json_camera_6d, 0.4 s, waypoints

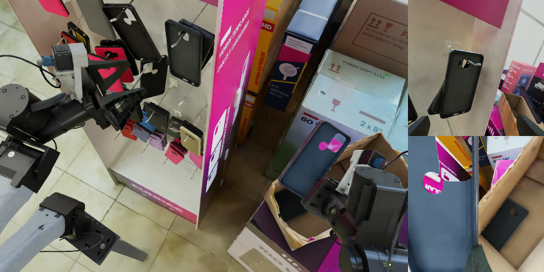R 231 99 610, 0 -29 96, 84 52 15, 2. L -132 -104 554, 86 -49 11, 45 67 -59, 91. Camera 809, 0 -44 -90
{"right": {"position": [0.231, 0.099, 0.610], "rotation": [0.540, -0.805, -0.244, 0.841, 0.518, 0.153], "gripper": 0.002}, "left": {"position": [-0.132, -0.104, 0.554], "rotation": [-0.218, -0.560, -0.799, 0.455, 0.666, -0.591], "gripper": 0.091}}

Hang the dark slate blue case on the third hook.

{"right": {"position": [0.195, 0.086, 0.584], "rotation": [0.348, -0.829, -0.437, 0.913, 0.194, 0.359], "gripper": 0.000}, "left": {"position": [-0.088, -0.065, 0.550], "rotation": [-0.102, -0.569, -0.816, 0.130, 0.806, -0.578], "gripper": 0.092}}
